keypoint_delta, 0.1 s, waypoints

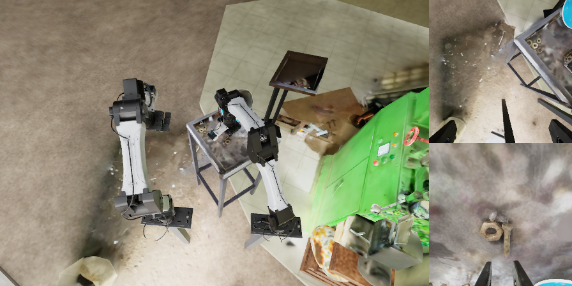R 75 936 589, 3 100 -4, -59 5 80, 22. L -213 687 478, 5 88 46, 100 -1 -9, 95. Camera 988, 1 87 50, 100 -1 0

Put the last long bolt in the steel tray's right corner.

R501500500496501505501500497 L500500500
